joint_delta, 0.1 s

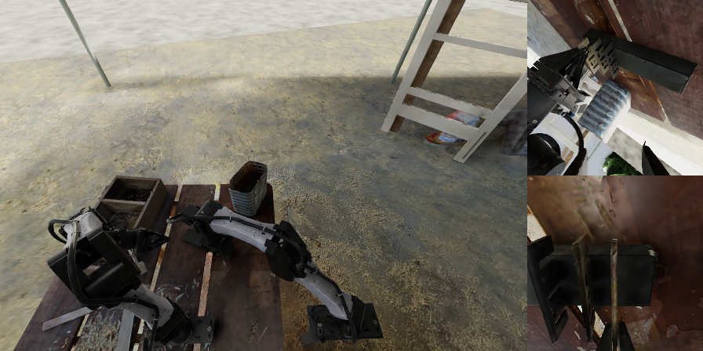R joints 61 142 131 -79 0 82, 236 160 61, 0 1 -100, -37 -93 -1, 3. L joints 47 101 71 -90 47 -99, 241 333 157, 30 -74 -60, 47 66 -58, 38. Camera -91 14 849, 66 -3 -75, -3 -100 1

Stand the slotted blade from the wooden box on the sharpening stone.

R498503477509500500497
